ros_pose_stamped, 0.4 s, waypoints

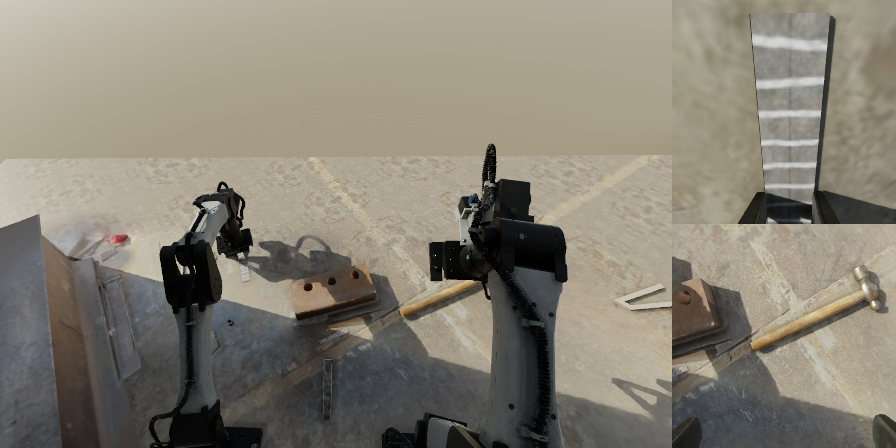R 275 -272 310, 47 -1 -88, 0 -100 1, 94. L 495 287 13, 1 0 -100, 35 -94 0, 25. Camera -66 -60 825, 65 5 -76, 3 -100 -3
right_pose: {position: {x: 0.2749, y: -0.2716, z: 0.3099}, orientation: {x: 0.970, y: 0.000, z: 0.243, w: 0.005}}
right_gripper: {position: 0.0940}
left_pose: {position: {x: 0.4951, y: 0.2874, z: 0.0131}, orientation: {x: 0.984, y: 0.177, z: 0.006, w: 0.000}}
left_gripper: {position: 0.0246}

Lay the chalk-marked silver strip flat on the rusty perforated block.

right_pose: {position: {x: 0.2748, y: -0.2716, z: 0.3100}, orientation: {x: 0.970, y: 0.000, z: 0.243, w: 0.005}}
left_pose: {position: {x: 0.4947, y: 0.2826, z: 0.0386}, orientation: {x: 0.984, y: 0.176, z: -0.001, w: -0.002}}
left_gripper: {position: 0.0000}
